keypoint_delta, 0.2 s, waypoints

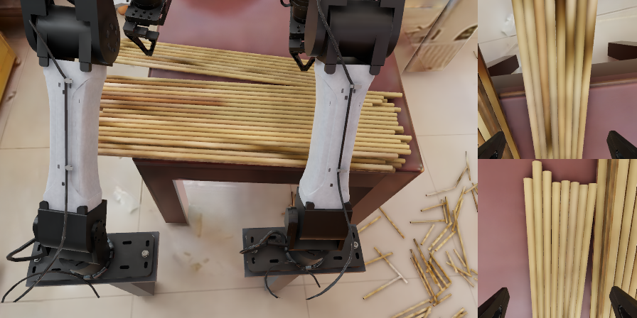R 164 535 547, 15 99 -5, -10 -3 -99, 94. L -166 542 585, -4 100 1, 15 0 99, 93. Camera 608, 4 89 46, 100 -4 0

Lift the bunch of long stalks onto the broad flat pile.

R469495503489499510478504502 L509517502491502501492497492
